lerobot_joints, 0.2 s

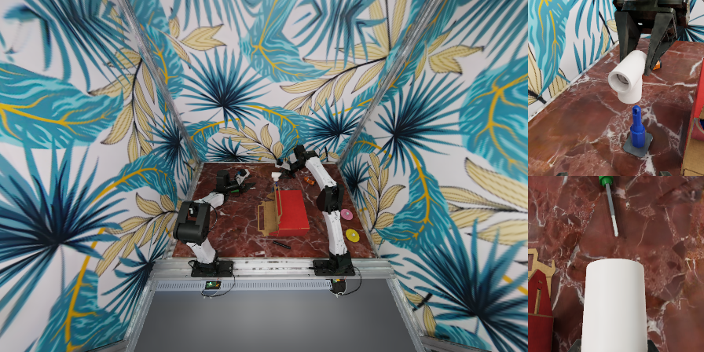R joints 15 141 143 -74 -42 -67, 482 -55 166, 3 71 -70, 100 -2 2, 33. L joints -6 98 53 28 53 21, 423 119 193, 47 -86 -20, -88 -46 -10, 51. Camera -105 62 890, 63 -2 -78, -1 -100 2
{"right_j1.pos": 15.3, "right_j2.pos": 140.8, "right_j3.pos": 142.6, "right_j4.pos": -73.6, "right_j5.pos": -42.1, "right_j6.pos": -67.2, "right_grip.pos": 36, "left_j1.pos": -6.4, "left_j2.pos": 98.4, "left_j3.pos": 52.8, "left_j4.pos": 27.7, "left_j5.pos": 53.1, "left_j6.pos": 21.0, "left_grip.pos": 56}

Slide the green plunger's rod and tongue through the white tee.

{"right_j1.pos": 14.8, "right_j2.pos": 141.9, "right_j3.pos": 144.2, "right_j4.pos": -76.6, "right_j5.pos": -42.2, "right_j6.pos": -68.6, "right_grip.pos": 0, "left_j1.pos": -5.0, "left_j2.pos": 101.0, "left_j3.pos": 56.9, "left_j4.pos": 16.6, "left_j5.pos": 58.8, "left_j6.pos": 26.4, "left_grip.pos": 55}
